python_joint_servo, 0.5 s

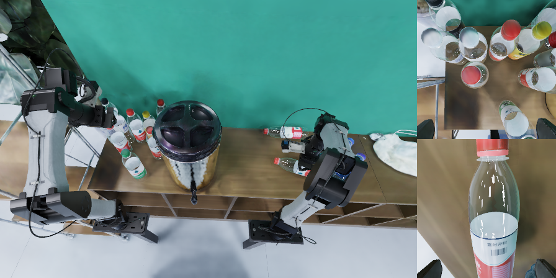R joints -24 98 75 -67 1 -96, 277 -435 388, -2 -2 -100, 95 -30 -2, 84. L joints 14 78 98 -83 6 11, 282 359 594, 46 0 -89, 2 -100 1, 92. Camera -130 -30 1155, 54 1 -84, 5 -100 2
right.servo_j([-0.414, 1.717, 1.309, -1.175, 0.022, -1.681])
right.gripper.move(0.084)
left.servo_j([0.237, 1.362, 1.710, -1.449, 0.112, 0.192])
left.gripper.move(0.092)

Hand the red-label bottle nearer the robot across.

right.servo_j([-0.422, 1.730, 1.280, -1.135, 0.036, -1.724])
right.gripper.move(0.083)
